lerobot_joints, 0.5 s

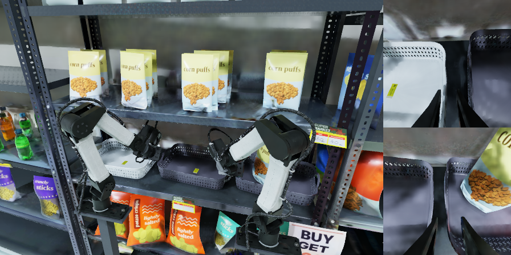R joints 45 83 35 -8 45 36, 297 -178 84, 78 -22 -59, -16 -98 15, 42. L joints -25 78 29 5 -22 -15, 334 226 78, 76 6 -64, 3 -100 -6, 27. Camera -597 -207 675, 89 23 -40, 25 -97 0
{"right_j1.pos": 45.4, "right_j2.pos": 82.9, "right_j3.pos": 34.5, "right_j4.pos": -8.0, "right_j5.pos": 45.2, "right_j6.pos": 36.1, "right_grip.pos": 44, "left_j1.pos": -24.7, "left_j2.pos": 78.2, "left_j3.pos": 29.2, "left_j4.pos": 5.2, "left_j5.pos": -22.0, "left_j6.pos": -15.2, "left_grip.pos": 29}

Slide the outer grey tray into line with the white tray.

{"right_j1.pos": 43.0, "right_j2.pos": 87.7, "right_j3.pos": 36.1, "right_j4.pos": -7.0, "right_j5.pos": 40.4, "right_j6.pos": 37.9, "right_grip.pos": 39, "left_j1.pos": -31.0, "left_j2.pos": 61.2, "left_j3.pos": 21.3, "left_j4.pos": 4.2, "left_j5.pos": -21.3, "left_j6.pos": -14.6, "left_grip.pos": 31}
